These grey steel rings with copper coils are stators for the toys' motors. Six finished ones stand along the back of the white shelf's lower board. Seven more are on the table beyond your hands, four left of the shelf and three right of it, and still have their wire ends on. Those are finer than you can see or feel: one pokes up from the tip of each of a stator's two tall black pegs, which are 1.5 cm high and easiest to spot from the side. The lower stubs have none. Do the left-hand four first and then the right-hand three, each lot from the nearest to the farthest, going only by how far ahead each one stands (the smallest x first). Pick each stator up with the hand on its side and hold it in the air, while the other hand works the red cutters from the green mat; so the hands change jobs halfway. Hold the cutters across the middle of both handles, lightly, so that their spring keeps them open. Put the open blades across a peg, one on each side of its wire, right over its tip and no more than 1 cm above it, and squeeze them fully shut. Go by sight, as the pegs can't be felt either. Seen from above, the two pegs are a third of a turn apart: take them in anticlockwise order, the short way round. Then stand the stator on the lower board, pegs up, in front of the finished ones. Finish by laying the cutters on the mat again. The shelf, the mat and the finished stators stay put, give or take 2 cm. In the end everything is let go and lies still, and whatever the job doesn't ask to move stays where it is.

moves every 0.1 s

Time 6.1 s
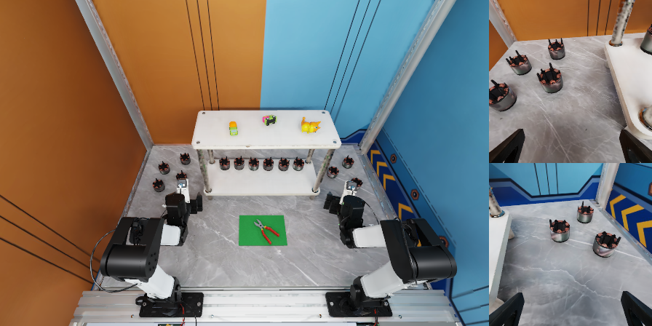C549 R600700379526538589596495473096 L437701381491540591599509505096

R491499494499496500476 L492502501500498499484
R482498489498493501476 L483505503500496499484
R466497479496487501487 L470509505499493498491
R454498473494482502500 L460509508500491497500
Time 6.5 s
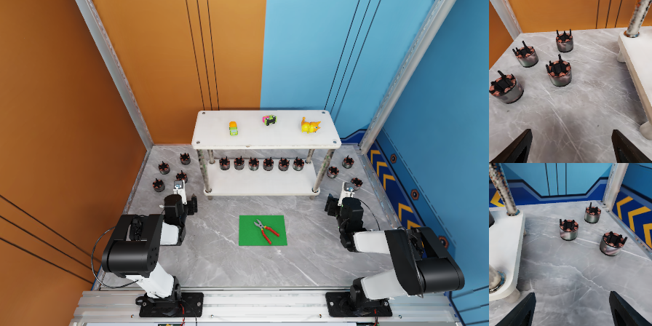C549 R594698375519538591598496481073 L431705380486544589599509511081

R442503465491476502500 L452506512502489496500
R435510460488473501500 L447502517504488495500
R430517456485471500500 L449499520505488495500
R428522455483471498500 L452499519506489495500
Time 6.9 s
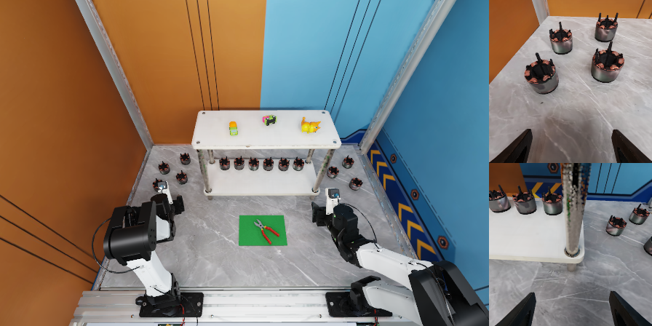C549 R572695365491542590599498511073 L413711382475548584596505526080

R429526455483472497500 L463497517506492496500
R431526456483473496500 L470497514506494497500
R432522460486474496500 L483493512506497498500
R431516464488474497500 L492490510506499499500
